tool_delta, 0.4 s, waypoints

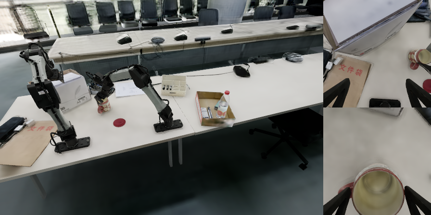R -454 758 1036, -43 89 17, 38 0 93, 92. L -676 538 923, -14 89 43, 96 1 29, 94. Camera 849, 0 63 78, 100 0 0

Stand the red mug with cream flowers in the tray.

R501500498499499500474 L500500500
